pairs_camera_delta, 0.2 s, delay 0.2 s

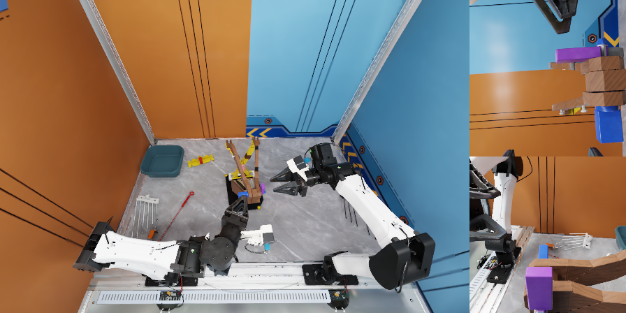R 136 96 653, -98 21 3, -14 -75 65, 38. L 24 143 588, 36 -70 61, -5 64 76, 48. Camera 876, -1 -64 -76

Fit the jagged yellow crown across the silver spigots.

R: position x=+11 y=-1 z=-6 rotation rx=-0.1 ry=-0.5 rz=+0.0 grip=+1 | L: position x=-15 y=-33 z=-64 rotation rx=-0.1 ry=-0.5 rz=+1.6 grip=+1
